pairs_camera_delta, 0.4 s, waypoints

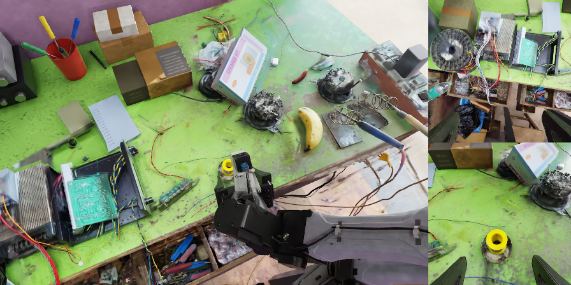R 50 76 674, -23 -53 82, 96 -26 10, 75. L -294 182 341, -29 1 96, 84 -48 25, 92. Camera 701, 0 -45 -89

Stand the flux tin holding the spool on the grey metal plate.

R: position x=-12 y=-12 z=+36 rotation rx=+0.4 ry=-0.7 rz=+0.3 grip=+1 | L: position x=+0 y=+0 z=+0 rotation rx=+0.1 ry=+0.0 rz=+0.0
